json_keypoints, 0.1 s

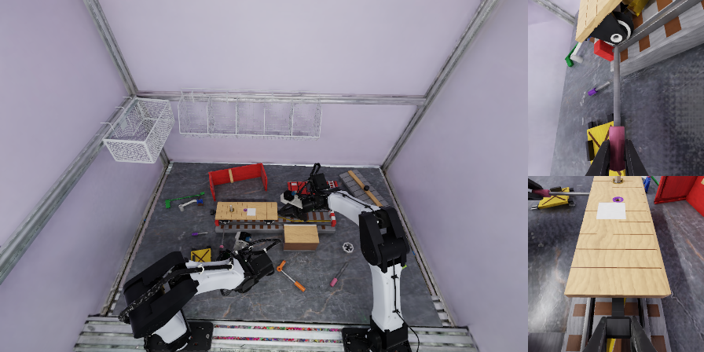R 416 -23 74, -2 85 -53, 100 3 0, 20. L 251 203 65, 69 52 -50, 1 -70 -71, 12. Camera -51 50 859, 64 1 -77, 3 -100 1
{"right": {"points": [418.3, -125.3, 137.3, 395.8, -24.0, 73.7, 435.6, -22.9, 73.8]}, "left": {"points": [168.0, 140.5, 125.0, 251.0, 191.4, 53.0, 250.7, 214.2, 76.1]}}

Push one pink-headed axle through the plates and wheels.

{"right": {"points": [416.3, -122.1, 137.5, 403.7, -20.7, 73.8, 423.7, -20.2, 73.8]}, "left": {"points": [170.6, 142.1, 124.8, 255.7, 196.0, 58.8, 255.2, 210.3, 72.9]}}
